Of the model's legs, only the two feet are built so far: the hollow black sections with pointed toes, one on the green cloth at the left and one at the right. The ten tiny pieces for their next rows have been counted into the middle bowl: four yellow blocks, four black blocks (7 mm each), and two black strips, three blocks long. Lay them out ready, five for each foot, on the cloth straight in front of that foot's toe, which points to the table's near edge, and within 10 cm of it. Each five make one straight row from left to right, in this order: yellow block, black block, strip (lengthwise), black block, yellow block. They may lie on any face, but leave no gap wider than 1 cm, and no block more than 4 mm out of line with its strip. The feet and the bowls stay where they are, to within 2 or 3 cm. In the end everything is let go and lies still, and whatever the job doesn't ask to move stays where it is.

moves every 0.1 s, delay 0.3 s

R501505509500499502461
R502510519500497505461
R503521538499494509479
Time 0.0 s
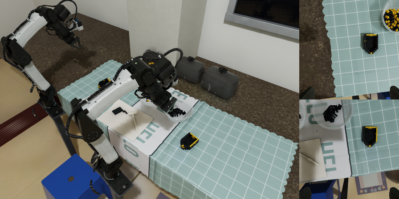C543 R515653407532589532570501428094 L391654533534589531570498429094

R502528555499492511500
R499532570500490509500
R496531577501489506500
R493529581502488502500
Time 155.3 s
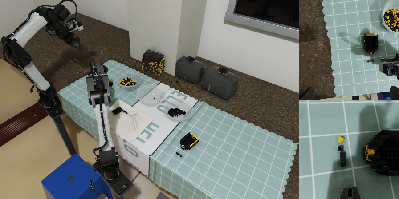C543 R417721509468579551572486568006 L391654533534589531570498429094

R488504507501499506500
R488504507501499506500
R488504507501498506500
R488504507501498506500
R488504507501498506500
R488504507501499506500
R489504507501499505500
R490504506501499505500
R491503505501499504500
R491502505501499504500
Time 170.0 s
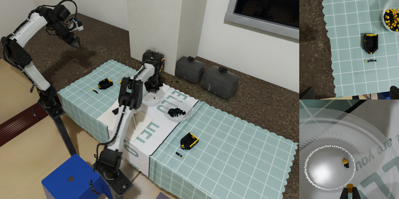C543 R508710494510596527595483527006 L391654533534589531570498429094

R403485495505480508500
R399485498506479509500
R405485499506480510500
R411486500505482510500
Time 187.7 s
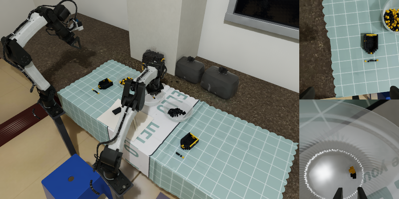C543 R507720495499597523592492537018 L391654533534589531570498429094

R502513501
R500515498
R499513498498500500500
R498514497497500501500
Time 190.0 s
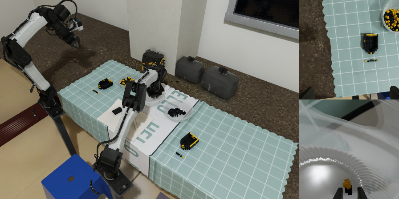C543 R509727496501597522591490539012 L391654533534589531570498429094

hold
hold
hold
hold
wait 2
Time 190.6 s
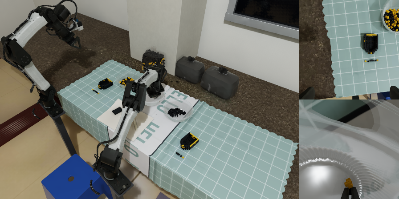C543 R509727496501597523591490539004 L391654533534589531570498429094

hold
hold
hold
hold
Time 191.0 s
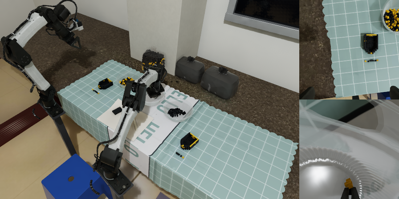C543 R509727496501597523591489539004 L391654533534589531570498429094

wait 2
R500490500501500500506
R501479503503500499500
R502456506508504497500
R504434509512508495500
R504412510518517495500
R503400512522525496500
R502415504522528499500
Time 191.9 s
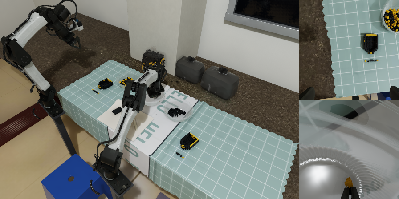C543 R509725496502597524592489538004 L391654533534589531570498429094

R505434498521528501500
R505458488517528503500
R508468485517529503500
R510472480518534504500
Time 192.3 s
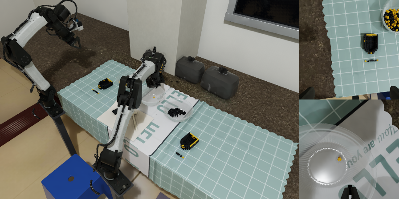C543 R510702494511593536597482517004 L391654533534589531570498429094

R515471475519539505500
R520469472521545506500
R523469470522549506500
R523473469522551507500
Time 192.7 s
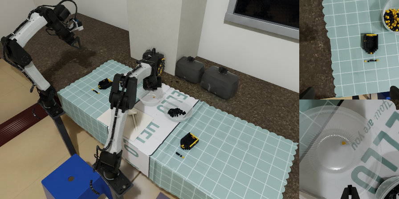C543 R507700483515592536599488491004 L391654533534589531570498429094

R523475469521552508500
R525479469521552509500
R526481468520553509500
R527484466520553509500
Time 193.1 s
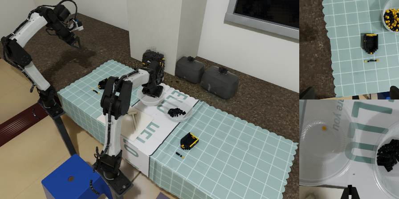C543 R510699467524590536585498448004 L391654533534589531570498429094

R527486465519553509500
R529490463518553509500
R532492461517553509500
R535497457516552508500
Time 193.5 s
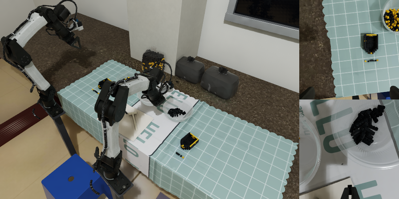C543 R515699452530590531550513414004 L391654533534589531570498429094

R537500453514552508500
R540505444509549506500
R542508437505546504500
R536516433498539504500
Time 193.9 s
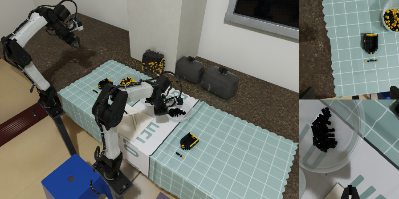C543 R522703436533592523499524403004 L391654533534589531570498429094

R529523433494534505500
R515531447490525508500
R504540458487519512500
R496537472487513511500
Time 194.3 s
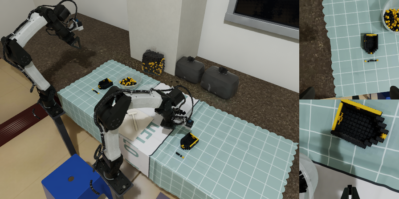C543 R534708415534594509455525414004 L391654533534589531570498429094

R493529479488510509500
R496515486492507505500
R499506490495505502500
R501502492496504501500
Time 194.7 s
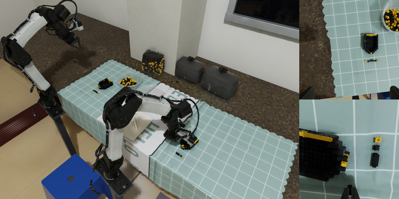C543 R535719403524597494439510421004 L391654533534589531570498429094

R501501493496504501500
R501501493497504501500
R501501494497504501500
R502501494497503501500
R501501495497503501500
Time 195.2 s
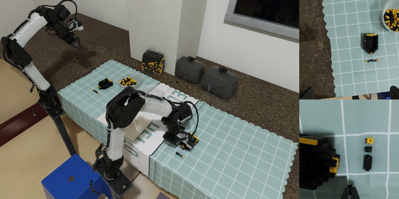C543 R534721402521597491437506423004 L391654533534589531570498429094

R502501495497503500500
R502501495497503500500
R502501495497503500500
R502501495497503501500
R502501495497503501500
R501501495497503501500
R502500496498503500500
R503499497498503500500
R503499497
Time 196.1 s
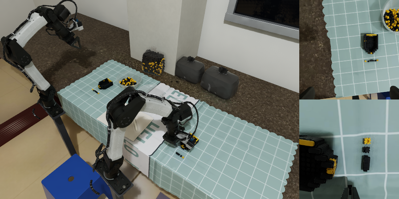C543 R533722401520597490436505423004 L391654533534589531570498429094

R503499497
R503499497
R503499497
R503499498
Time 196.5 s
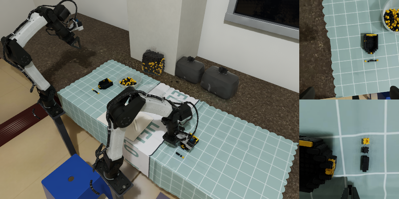C543 R533722401520597489436505423004 L391654533534589531570498429094

R504497500
R505496501
R505496502
R505497502
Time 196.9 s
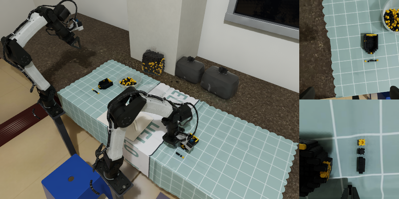C543 R533723400519597487435503424004 L391654533534589531570498429094

R504497503
R504497503
R503498500499500499500
R501500498498500500500
R500502496497500501500
R499503495496500502500
R498503495496501502500
R499504496497501502500
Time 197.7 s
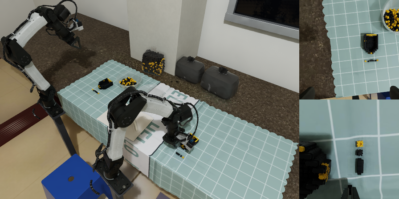C543 R533723399519597485434501425004 L391654533534589531570498429094

R499504498497500501500
R500505499498500501500
R500505500498500502500
R500506500
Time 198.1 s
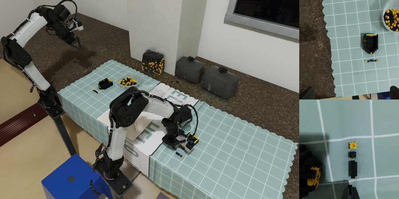C543 R532725397516597482434497425004 L391654533534589531570498429094

R500506500499500502500
R500505501499500502500
R500506501
R500506500499500502500
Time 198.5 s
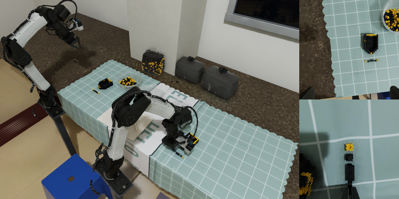C543 R531727397514597480434493425004 L391654533534589531570498429094

R500500500500500500500
hold
hold
hold
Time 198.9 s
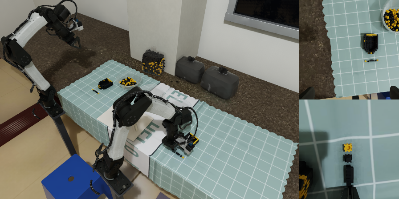C543 R531728396512597479434492425004 L391654533534589531570498429094

R500500500500500500519
R500499500500500500519
R503491502502500497512
R506482505504500494500
R509466509507499489500
R512449513511498484500
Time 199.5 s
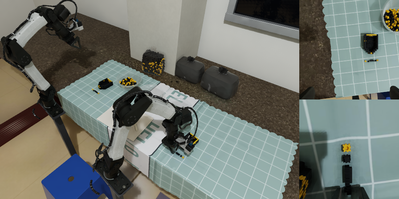C543 R531728396512597478434491425022 L391654533534589531570498429094

R502443527511493483500
R490446540509488486500
R475461556505480491500
R466470566503475495500
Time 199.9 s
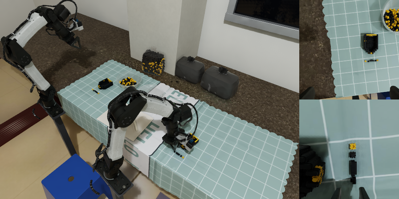C543 R533720398521596483434501425022 L391654533534589531570498429094

R467473570502470496500
R469472570501467496500
R473475571499463496500
R474482571496459497500
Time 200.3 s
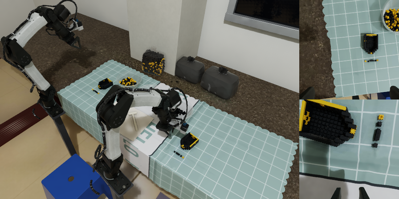C543 R525710414530595493451509413022 L391654533534589531570498429094

R476490572492456499500
R477493572490454499500
R480494571491454500500
R481495568491455501500
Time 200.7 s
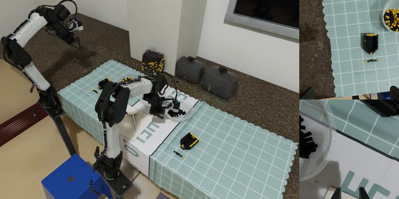C543 R517704437534594504485510402022 L391654533534589531570498429094

R482496560490460503500
R482498554490464504500
R480500543490469505500
R479502535490473506500
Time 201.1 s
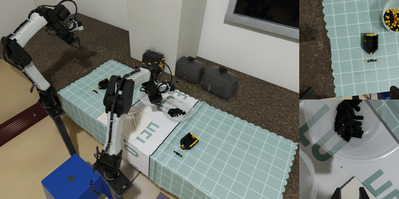C543 R514703459532594509525501403022 L391654533534589531570498429094

R484504543496478504500
R489505555504481502500
R491514557507484502500
R491520554508485502500
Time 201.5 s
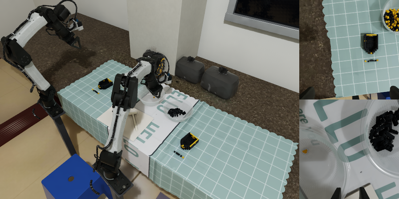C543 R512702474528596509549494413022 L391654533534589531570498429094

R488530539504487504500
R485537527501487506500
R483533521501488506500
R484526523503488506500
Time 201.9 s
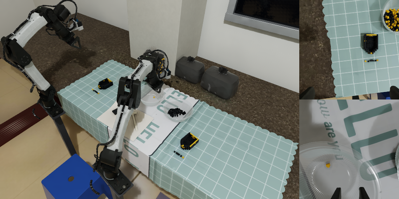C543 R514707489527595515558497418022 L391654533534589531570498429094

R487513523505490504500
R488506522506492503500
R489499520507493502500
R490496519507494501500
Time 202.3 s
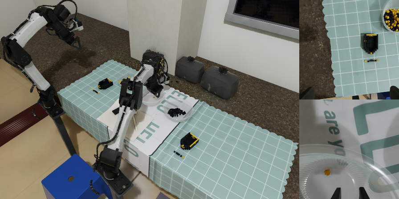C543 R512718490521597512562496422022 L391654533534589531570498429094

R490496519507494501500
R490496517506494501500
R490497517506494501500
R490496516506494501500
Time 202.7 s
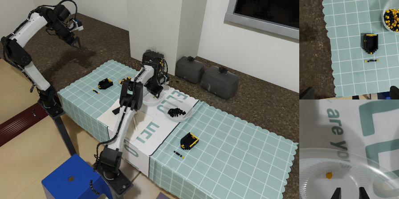C543 R512720491520597513563497423022 L391654533534589531570498429094

R490497516506494501500
R489497516505494501500
R489497515505494501500
R489497515505494501500
R489497515505494501500
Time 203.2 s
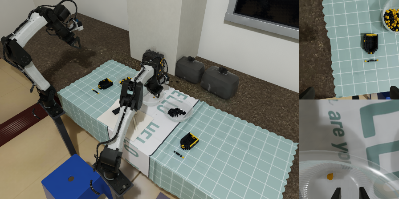C543 R512720492520597513563497423022 L391654533534589531570498429094

R489497515505494501500
R489497515505494501500
R489497515505494501500
R490497513504495501500
R493498509503496501500
R497498505
R501498503
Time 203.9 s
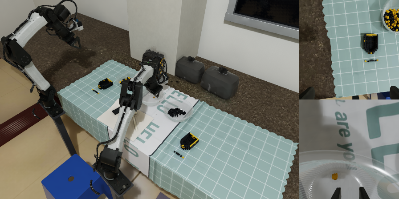C543 R510720494520597516566499425022 L391654533534589531570498429094

R502498502
R502498502
R502498502
R502498502
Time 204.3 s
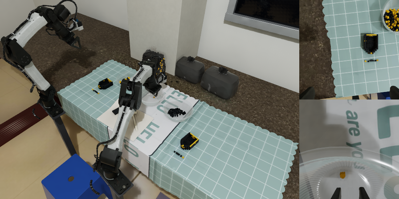C543 R509720495518597517568500426022 L391654533534589531570498429094

R502498502
R501500505502500501500
R501501507503499501500
R501503510504498501500
R501505511504498501500
R501507511504497502500
R501508508503498501500
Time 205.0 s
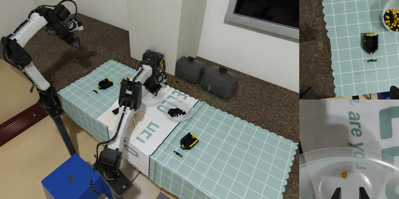C543 R508719496518597519568502427022 L391654533534589531570498429094

R501510505
R502511502500500501500
R501513499
R501513499
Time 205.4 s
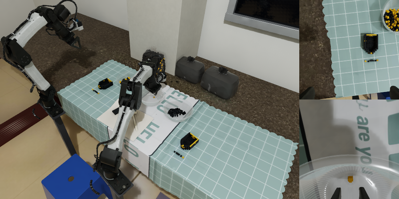C543 R508720499516596523570505429022 L391654533534589531570498429094

R501515498497500501500
R501517497497500501500
R501518496496501502500
R501515496496501501500
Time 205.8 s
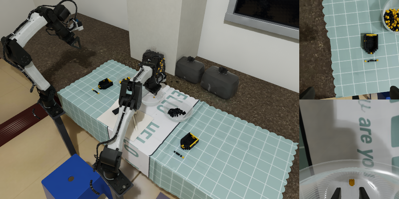C543 R508721499516596523570506429022 L391654533534589531570498429094

R501514496497501501500
R501513495497501501500
R501512494497501501500
R501514494496501502500
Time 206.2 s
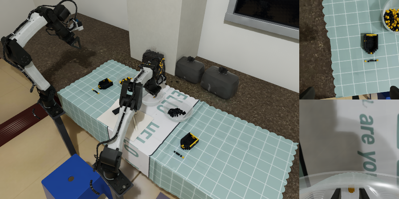C543 R508725499515596521570505429022 L391654533534589531570498429094

R500517493496501502500
R500519493495501502500
R500517493496501502500
R500517493496501502500
R500520492495501502500
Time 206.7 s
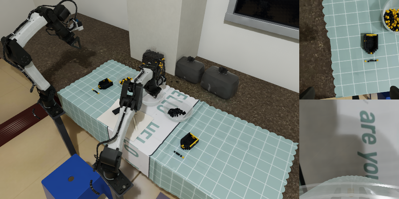C543 R508727499515597520570504429022 L391654533534589531570498429094

R500523492494501502500
R499525491494501502500
R500500500500500500500
R500500500
hold
